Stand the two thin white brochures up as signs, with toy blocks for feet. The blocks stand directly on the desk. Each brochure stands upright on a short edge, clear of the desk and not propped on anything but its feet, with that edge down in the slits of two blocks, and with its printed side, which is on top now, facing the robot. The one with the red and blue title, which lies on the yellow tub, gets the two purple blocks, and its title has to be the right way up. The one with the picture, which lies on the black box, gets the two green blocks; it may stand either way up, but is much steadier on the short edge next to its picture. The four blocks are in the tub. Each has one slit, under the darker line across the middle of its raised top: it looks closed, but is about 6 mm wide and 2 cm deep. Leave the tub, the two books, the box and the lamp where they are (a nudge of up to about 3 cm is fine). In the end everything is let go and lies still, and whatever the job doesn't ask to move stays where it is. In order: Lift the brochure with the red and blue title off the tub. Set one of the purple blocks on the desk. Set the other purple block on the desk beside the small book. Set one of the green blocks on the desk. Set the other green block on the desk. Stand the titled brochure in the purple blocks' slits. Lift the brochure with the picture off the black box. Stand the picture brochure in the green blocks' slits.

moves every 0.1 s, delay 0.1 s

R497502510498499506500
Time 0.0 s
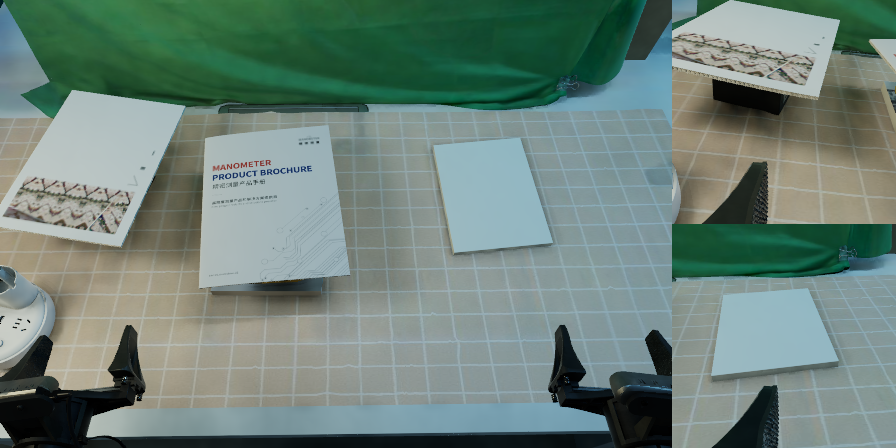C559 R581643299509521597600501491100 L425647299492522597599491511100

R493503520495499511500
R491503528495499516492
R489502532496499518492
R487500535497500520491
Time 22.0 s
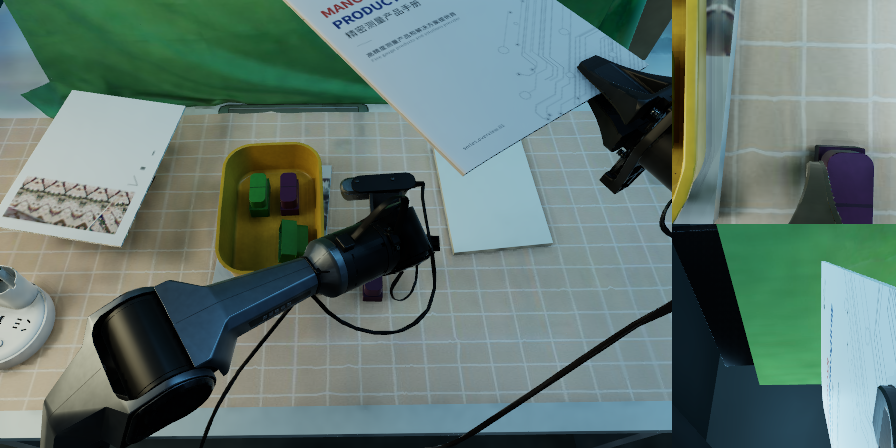C559 R554576335448500586495600497004 L515661339497590544600501506054

L467468531505499500495
L467477527504499500500
L465485526504499501500
L464492526504500501500
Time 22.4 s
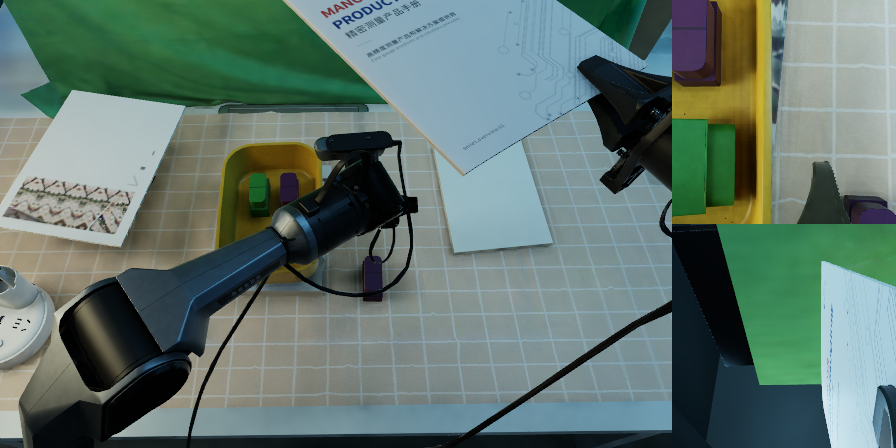C559 R554576335448500586495600497004 L506652348496588547600501507049

L465495525504501501500
L465499526504501500494
L465501526505500500494
L468502525505500500500
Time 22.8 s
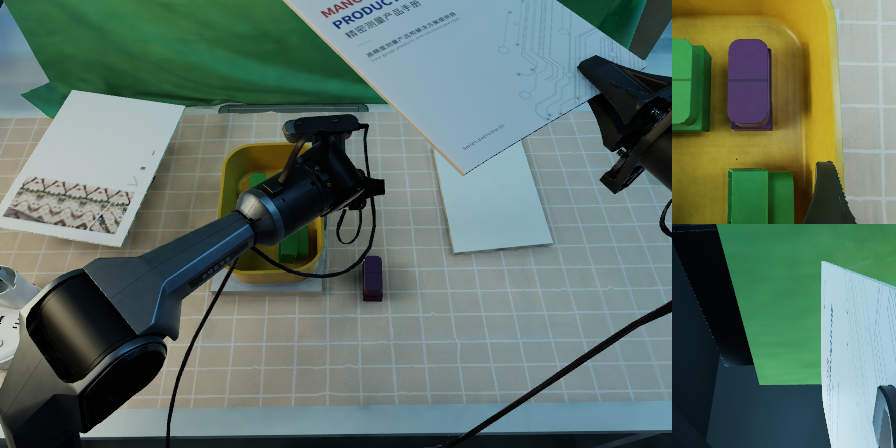C559 R554576335448500586495600497004 L497652355495587550600501507047

L477500518504500500500
L481499514503501500500
L483499512
L483500512503501500500
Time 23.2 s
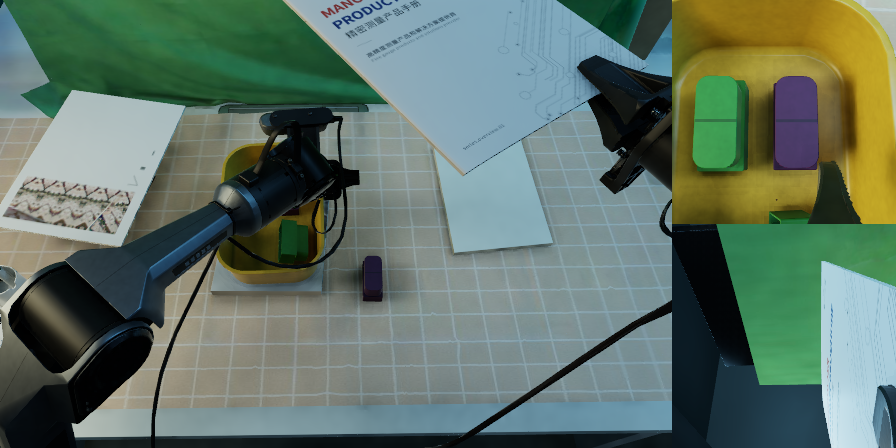C559 R554576335448500586495600497004 L488655362495585553600501507044

L484499511
L486499510
L488497508
L489497507
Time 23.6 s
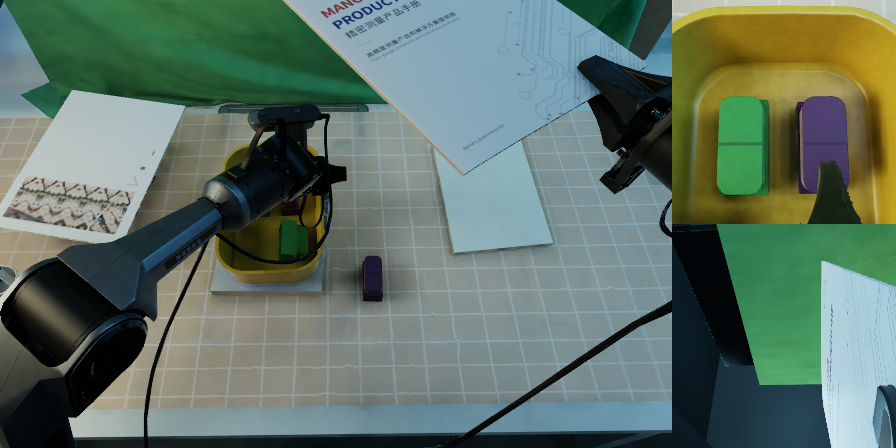C559 R554576335448500586495600497004 L484656365495584554600502507044

L489498506502500500500
L490499506
L491498506
L493496504
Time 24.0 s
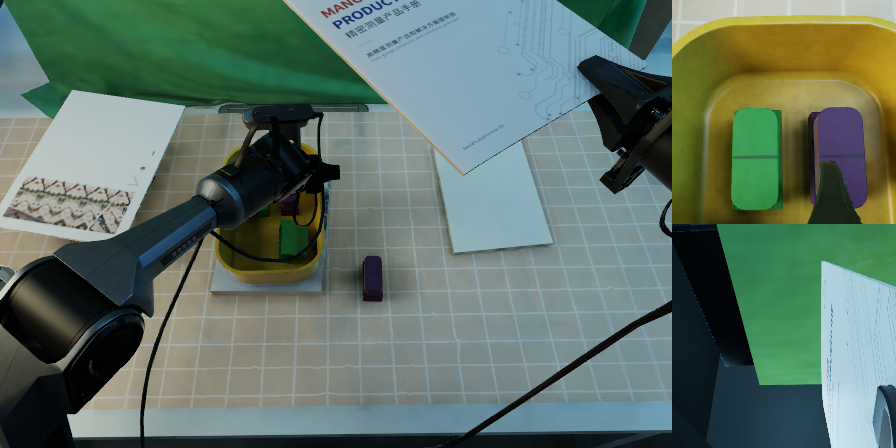C559 R554576335448500586495600497004 L482657367495584555600502507044

L494496503
L495496502
L496497501
L496496501
L496496501
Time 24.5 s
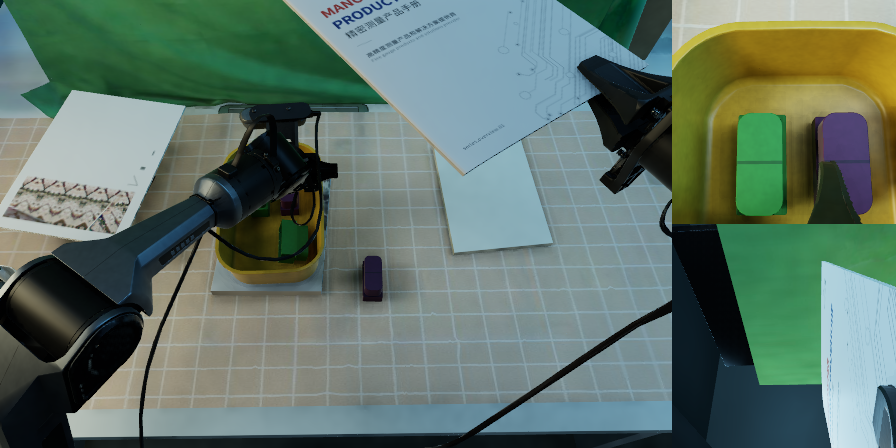C559 R554576335448500586495600497004 L481657367495583555600502507044

L497496501
L498497501
L499498501
hold
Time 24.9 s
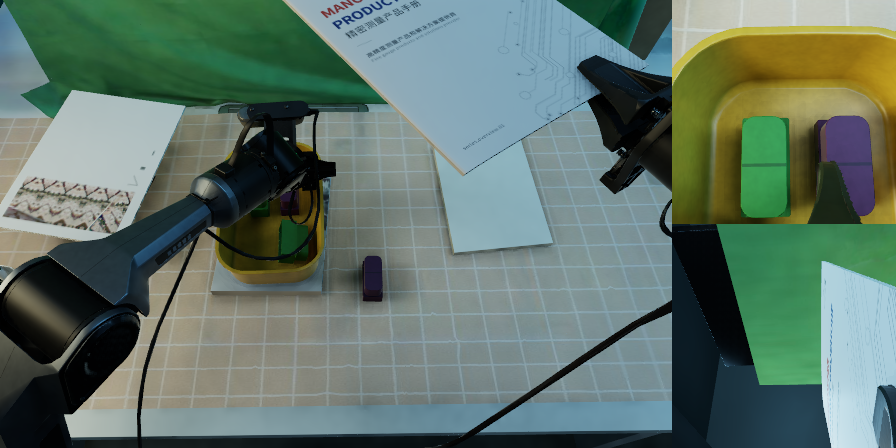C559 R554576335448500586495600497004 L481656367495583556600501507044

hold
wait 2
L500512505
L499523509
L499530512
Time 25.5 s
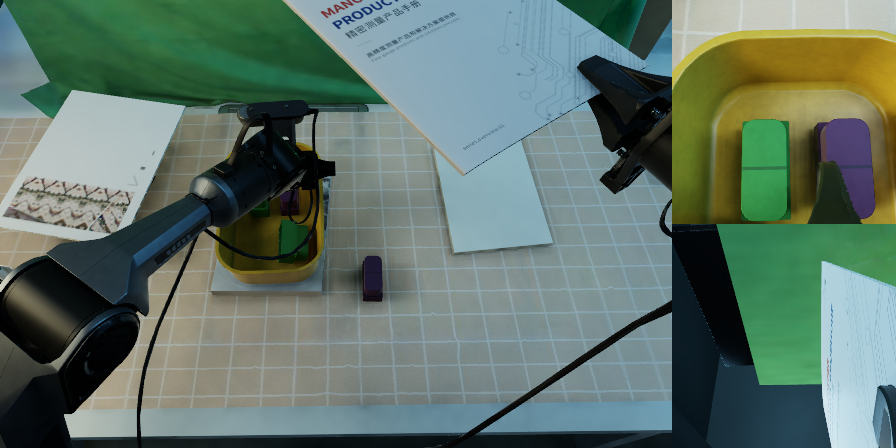C559 R554576335448500586495600497004 L481657368496583556600501506044

L499526508
L499524506
L499521505
L500521505
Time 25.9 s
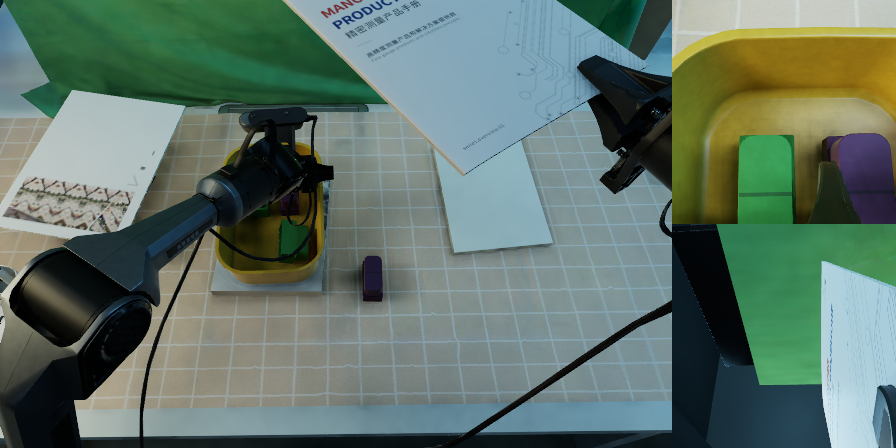C559 R554576335448500586495600497004 L480663371496582556600501506044

L499520504
L499518503
L499517503
L499517503
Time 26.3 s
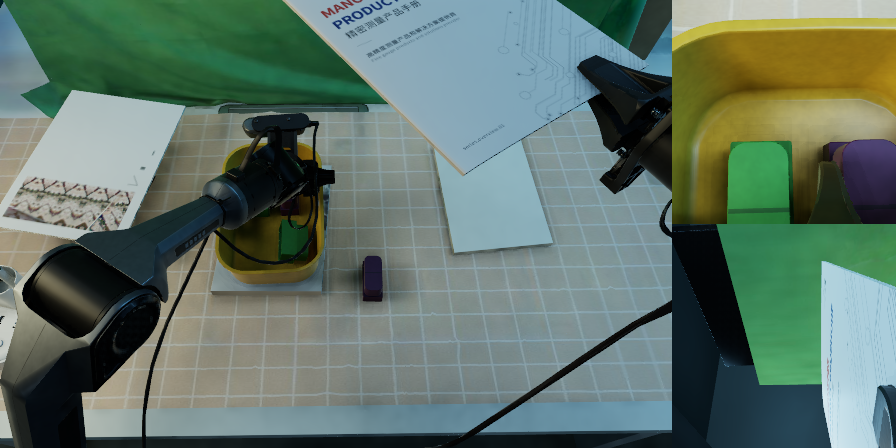C559 R554576335448500586495600497004 L480667372496582556600501506044

L499517502
L499516502
L498513501499500500491
L498510500499500500491
